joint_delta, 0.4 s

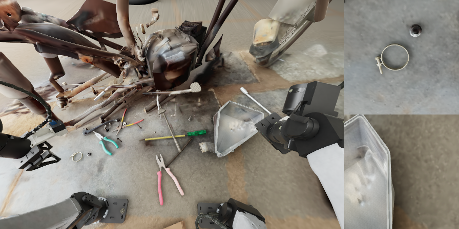R joints -19 67 57 -52 15 34, 252 -364 177, 35 -40 -85, -83 -55 -8, 34. L joints 49 83 66 -74 6 86, 168 400 133, 7 -6 -100, -60 -80 1, 67. Camera 86 -44 560, 52 4 -86, 4 -100 -2

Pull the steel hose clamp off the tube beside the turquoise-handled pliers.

done
